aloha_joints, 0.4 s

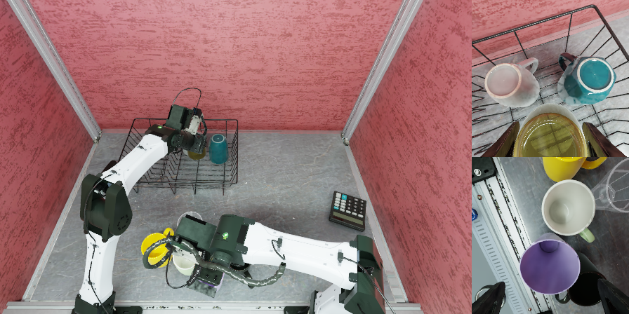R joints 73 88 82 -68 1 0, 99 10 176, 8 25 -97, 96 -29 1, 98. L joints -23 127 119 -40 -1 -1, 549 81 161, 61 -23 -76, -36 -93 -1, 63. Camera -107 -58 879, 63 -1 -78, 0 -100 1
[-0.397, 2.215, 2.069, -0.694, -0.016, -0.016, 0.64, 1.281, 1.544, 1.438, -1.190, 0.019, -0.003, 0.99]

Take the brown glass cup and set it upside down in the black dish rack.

[-0.396, 2.224, 2.055, -0.682, -0.016, -0.039, 0.22, 1.281, 1.553, 1.443, -1.199, 0.020, 0.023, 1.00]
